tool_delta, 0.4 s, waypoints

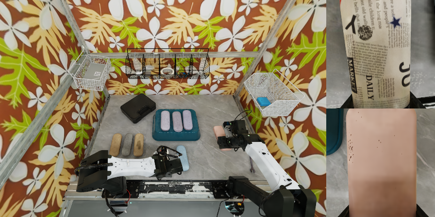R 360 758 353, -2 92 39, 100 0 6, 67. L -6 816 218, 6 96 29, 99 -4 -9, 57. Camera 864, -1 77 64, 100 1 0

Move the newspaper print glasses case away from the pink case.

R500500500500500500484 L503445505508501489483
